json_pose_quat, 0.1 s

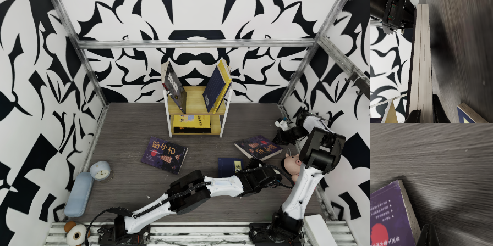R 429 -428 23, 17 41 -90, 1 -91 -41, 0. L 301 -281 76, 85 -38 -37, -32 19 -93, 10. Camera -120 67 891, 62 -1 -78, -1 -100 0
{"right": {"position": [0.429, -0.428, 0.023], "rotation": [0.210, -0.974, 0.013, -0.086], "gripper": 0.000}, "left": {"position": [0.301, -0.281, 0.076], "rotation": [0.316, -0.434, 0.704, -0.465], "gripper": 0.010}}

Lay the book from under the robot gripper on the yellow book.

{"right": {"position": [0.442, -0.439, 0.056], "rotation": [0.209, -0.971, 0.008, -0.113]}, "left": {"position": [0.297, -0.281, 0.112], "rotation": [0.307, -0.433, 0.703, -0.474], "gripper": 0.000}}
